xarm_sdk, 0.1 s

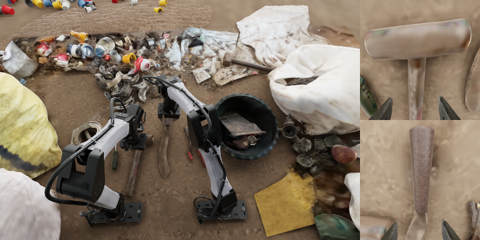R 406 9 71, -1 10 -99, 2 -99 -10, 52. L 257 146 71, 8 -1 -100, -10 -99 0, 55. Camera -145 -21 901, 55 -3 -83, -3 -100 2
right.set_servo_cartesian([405.5, 9.0, 70.9, -174.0, 0.1, 1.5])
right.set_gripper_position(477)
left.set_servo_cartesian([256.8, 146.3, 70.8, 179.7, -4.9, -6.0])
left.set_gripper_position(508)

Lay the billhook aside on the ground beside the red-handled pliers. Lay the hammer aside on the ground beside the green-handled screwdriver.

right.set_servo_cartesian([405.9, 7.7, 63.1, -174.1, 0.3, 1.1])
right.set_gripper_position(465)
left.set_servo_cartesian([258.8, 146.3, 63.7, 179.6, -4.9, -6.2])
left.set_gripper_position(496)
